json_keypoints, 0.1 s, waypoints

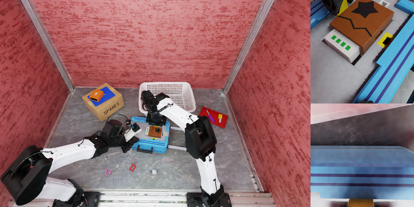R 362 -58 107, 17 -1 -99, -15 -99 -2, 23. L 265 45 103, 38 -67 -63, -87 -49 0, 0. Camera -135 -45 882, 64 -1 -77, 1 -100 1
{"right": {"points": [341.7, -57.2, 225.4, 365.5, -36.6, 107.6, 359.1, -79.4, 106.8]}, "left": {"points": [218.9, 125.7, 179.5, 255.8, 40.0, 103.4, 273.3, 49.8, 103.5]}}

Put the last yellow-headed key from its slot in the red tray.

{"right": {"points": [341.4, -56.0, 251.3, 365.0, -42.0, 133.4, 359.9, -74.0, 133.0]}, "left": {"points": [213.3, 130.0, 165.2, 246.3, 50.1, 81.4, 263.5, 60.2, 81.0]}}
